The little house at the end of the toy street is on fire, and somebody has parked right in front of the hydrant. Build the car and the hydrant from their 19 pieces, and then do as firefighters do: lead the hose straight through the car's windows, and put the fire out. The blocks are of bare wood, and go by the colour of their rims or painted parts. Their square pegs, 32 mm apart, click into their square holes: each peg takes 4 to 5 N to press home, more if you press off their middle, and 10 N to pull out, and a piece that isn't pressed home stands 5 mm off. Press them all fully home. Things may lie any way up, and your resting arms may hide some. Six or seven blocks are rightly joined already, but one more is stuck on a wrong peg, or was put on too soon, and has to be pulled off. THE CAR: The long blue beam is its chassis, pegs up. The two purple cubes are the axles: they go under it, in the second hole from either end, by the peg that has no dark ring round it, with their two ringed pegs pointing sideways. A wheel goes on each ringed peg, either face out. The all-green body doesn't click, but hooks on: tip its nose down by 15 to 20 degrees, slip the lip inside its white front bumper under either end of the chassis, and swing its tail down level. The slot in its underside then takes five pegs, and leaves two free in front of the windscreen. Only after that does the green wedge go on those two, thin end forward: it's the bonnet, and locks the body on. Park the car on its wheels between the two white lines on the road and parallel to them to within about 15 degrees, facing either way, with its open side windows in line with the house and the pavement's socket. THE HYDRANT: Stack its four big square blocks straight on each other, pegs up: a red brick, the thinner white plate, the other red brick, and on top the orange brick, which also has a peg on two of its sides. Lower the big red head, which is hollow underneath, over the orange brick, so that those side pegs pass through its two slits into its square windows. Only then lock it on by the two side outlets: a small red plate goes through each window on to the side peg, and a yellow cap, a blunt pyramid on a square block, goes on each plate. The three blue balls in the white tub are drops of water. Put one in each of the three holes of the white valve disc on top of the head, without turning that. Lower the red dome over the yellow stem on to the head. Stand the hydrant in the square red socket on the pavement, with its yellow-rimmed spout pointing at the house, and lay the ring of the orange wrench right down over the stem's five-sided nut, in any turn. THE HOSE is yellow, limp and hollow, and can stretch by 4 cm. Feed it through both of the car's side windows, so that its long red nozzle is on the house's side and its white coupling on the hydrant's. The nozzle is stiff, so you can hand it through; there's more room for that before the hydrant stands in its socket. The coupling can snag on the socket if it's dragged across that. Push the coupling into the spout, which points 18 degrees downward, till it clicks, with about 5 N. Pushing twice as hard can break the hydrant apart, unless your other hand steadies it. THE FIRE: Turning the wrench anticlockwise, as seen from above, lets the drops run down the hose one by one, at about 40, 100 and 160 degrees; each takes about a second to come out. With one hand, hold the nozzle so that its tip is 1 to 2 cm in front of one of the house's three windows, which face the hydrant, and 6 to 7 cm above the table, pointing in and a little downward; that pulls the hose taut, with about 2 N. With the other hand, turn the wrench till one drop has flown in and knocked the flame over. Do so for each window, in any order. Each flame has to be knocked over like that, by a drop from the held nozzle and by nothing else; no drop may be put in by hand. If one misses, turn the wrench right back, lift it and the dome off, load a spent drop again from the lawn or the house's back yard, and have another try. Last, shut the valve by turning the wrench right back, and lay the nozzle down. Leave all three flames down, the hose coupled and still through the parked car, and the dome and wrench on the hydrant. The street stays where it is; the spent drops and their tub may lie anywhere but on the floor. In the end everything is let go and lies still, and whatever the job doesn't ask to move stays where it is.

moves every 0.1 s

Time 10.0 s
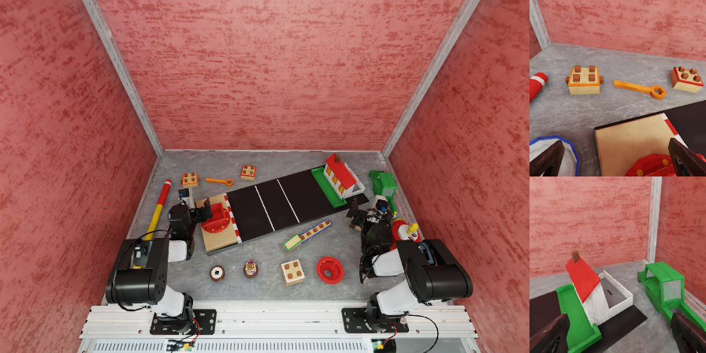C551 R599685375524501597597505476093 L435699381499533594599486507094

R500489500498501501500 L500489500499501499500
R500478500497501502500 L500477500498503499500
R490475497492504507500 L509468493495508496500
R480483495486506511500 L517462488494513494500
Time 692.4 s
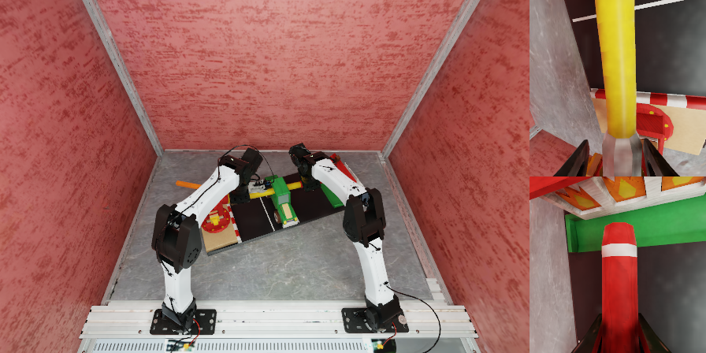C551 R551704408525589538528531409028 L475686378483594531525534409049

L496456488500501500500
L494444491503503498500
L486438495506506498500
L480434498508509497500
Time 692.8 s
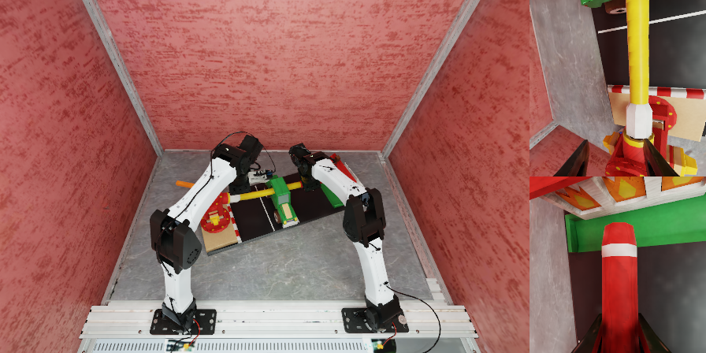C551 R552704408525589538528531409028 L477670380489592539522540411049

L469432495510511497500
L461432492510513497500
L459449480504515499500
L462464472500516501500
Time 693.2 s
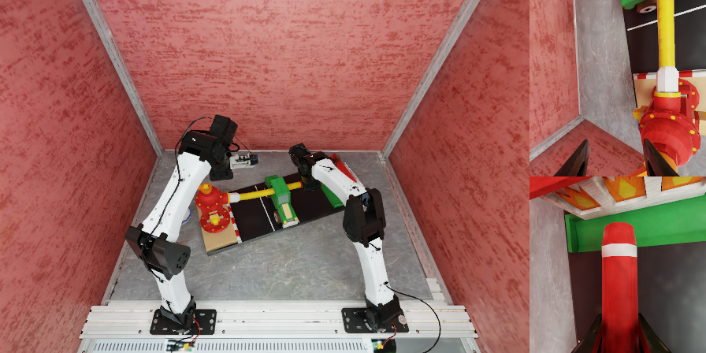C551 R551704408525589538528531409028 L467651381497587550517550415049

L465479466495516502500
L464492468492514503500
L461501471490512503500
L464505475490510502500
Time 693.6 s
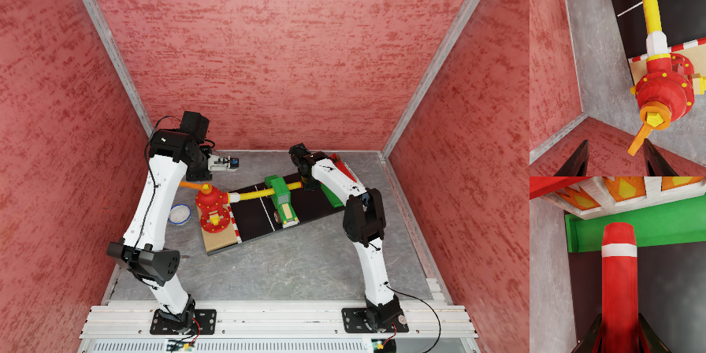C551 R551704408525589538528531409028 L454646375501588548506547412049

L464512480490507503500
L466516484490505503500
L472517488491504502500
L476515490492503502500
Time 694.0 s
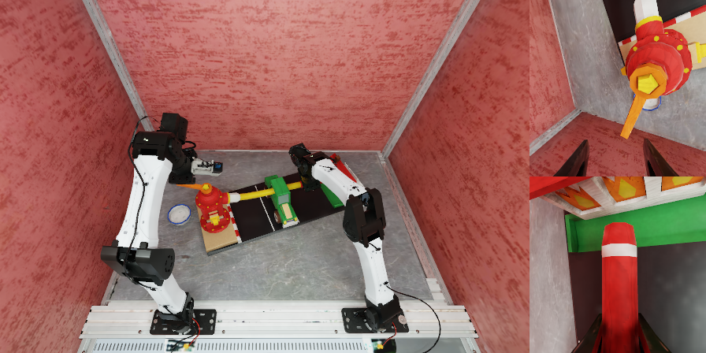C551 R551704408525589538528531409028 L442648372499591542503542409049

L481515491493502501500
L483515492493501501500
L485515492494501500500
L490511493495501500500
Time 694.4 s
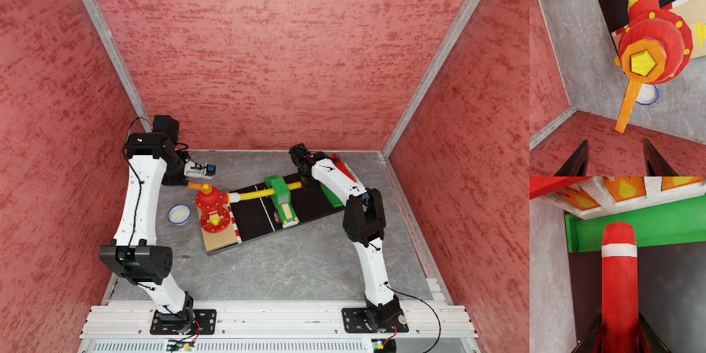C551 R552704408525589538528531409028 L436652372498593538501538407049

L494512495496501499500
L496510496497500499500
L496512497497500499500
L495511497
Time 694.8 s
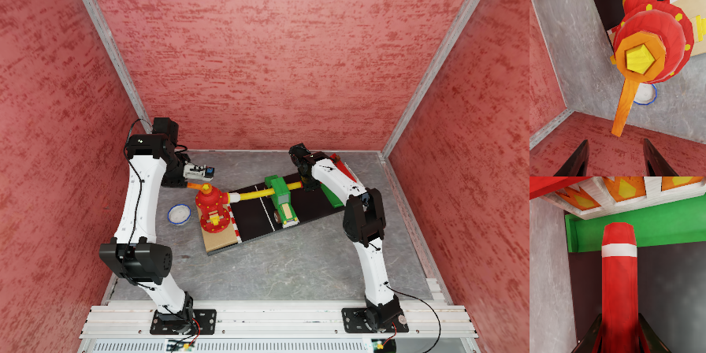C551 R552704408525589538528531409028 L435654372498593536500536407049

L495511497
L495509497
L497505496
L498501495
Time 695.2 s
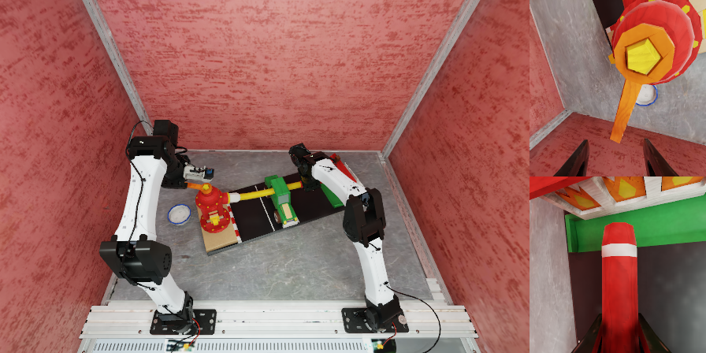C551 R552704408525589538528531409028 L434657373498594535500535406049

L498501493
L498501492
L498501492
L498500492
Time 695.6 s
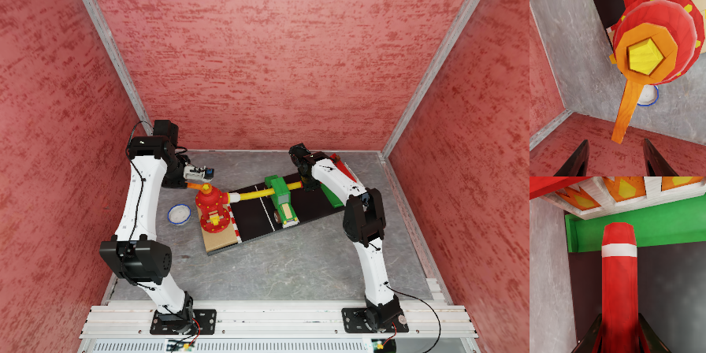C551 R552704408525589538528531409028 L434657373498593536500536407049

L499500492
L499500492
L499500492
L499500492
L499500492
L499500492
L499500494
L499501496
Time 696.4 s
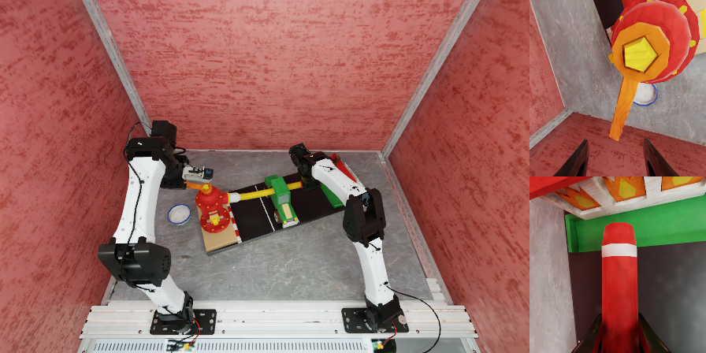C551 R552704408525589538528531409028 L434656372498593536500536407049

L500502497
L499503497
L500503496
L500503497
L500502497
L500501497
L500502497
L499502497
L500502497
L500502497
L500502497
R505500497500502499490 L500508499
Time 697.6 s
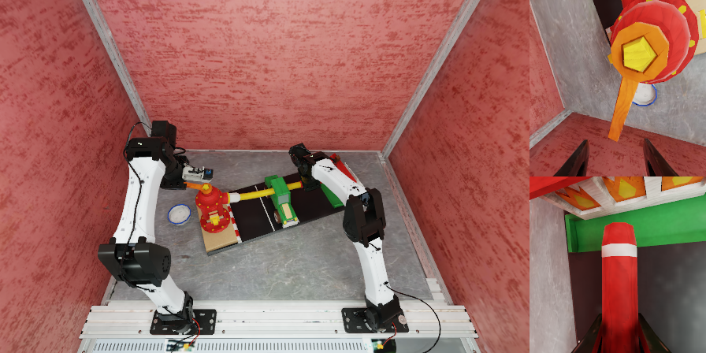C551 R552704408525589538528531409028 L434657372499593536501536407049

R511501494500504499490 L500514501
R516501491500505498490 L500518505
R520496492502506499490 L499518509
R522488493504507499490 L499517511
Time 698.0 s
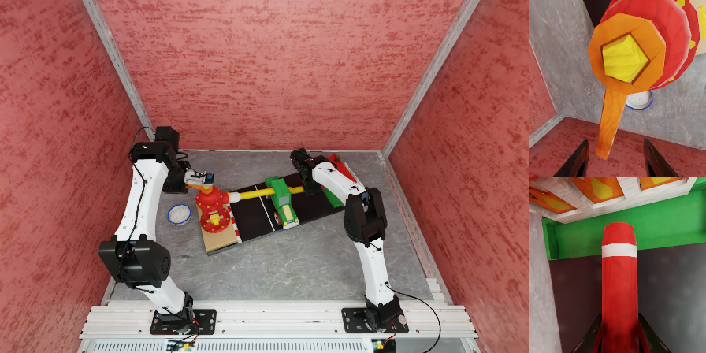C551 R554709405527590534525527407028 L434663371499595532501532405049

R523484492504507498490 L499516512502500500500
R523484493504508498490 L499513512
R523484494504508497490 L499511511
R520484497505506497490 L500508509
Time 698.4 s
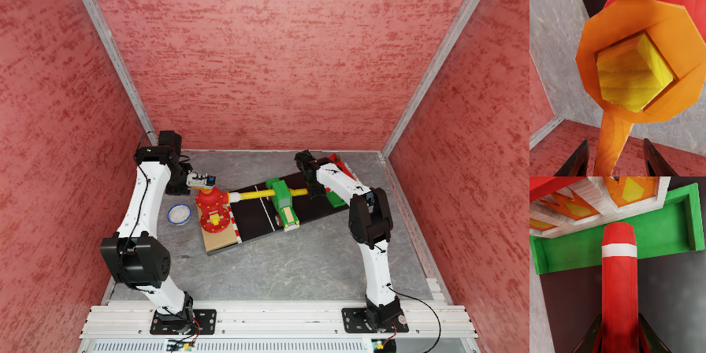C551 R559709401529590531519527405028 L434668374499595533501533405049

R520484497504506497490 L500505507
R520484497504505496490 L500501505
R519484497504505496490 L500502504
R517484498504504496490 L500502502
